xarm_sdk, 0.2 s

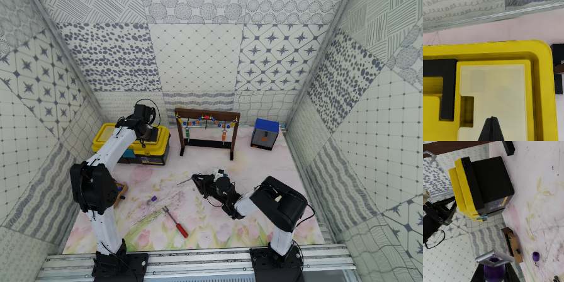R 312 17 119, 64 74 -20, -29 -1 -96, 16. L 514 243 191, 56 7 -83, -9 -99 -14, 0. Camera -97 -28 876, 64 -4 -77, -4 -100 2
right.set_servo_cartesian([311.6, 17.2, 118.9, -101.9, 12.3, -43.4])
right.set_gripper_position(159)
left.set_servo_cartesian([514.3, 242.7, 191.5, -170.4, -32.9, -10.3])
left.set_gripper_position(0)

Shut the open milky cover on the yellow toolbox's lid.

right.set_servo_cartesian([311.5, 17.2, 118.8, -101.9, 12.3, -43.4])
right.set_gripper_position(9)
left.set_servo_cartesian([523.0, 242.8, 186.0, -170.3, -35.5, -11.1])
